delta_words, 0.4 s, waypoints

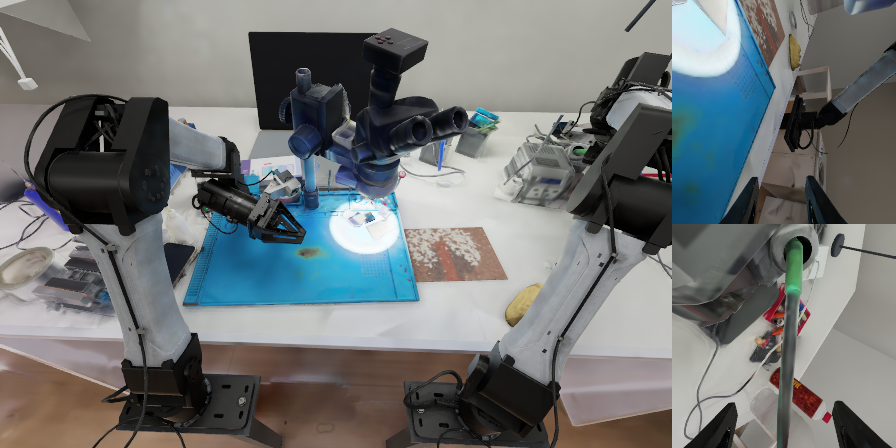R 624 362 527, 74 61 29, 42 -75 51, 69. L -75 428 346, 89 34 -29, 24 -91 -33, 36. Camera 546, 0 75 66, 100 0 0

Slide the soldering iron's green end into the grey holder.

R left 64 up 48 near 22 tipaway 0 open 1 L right 0 tipaway 0 close 1
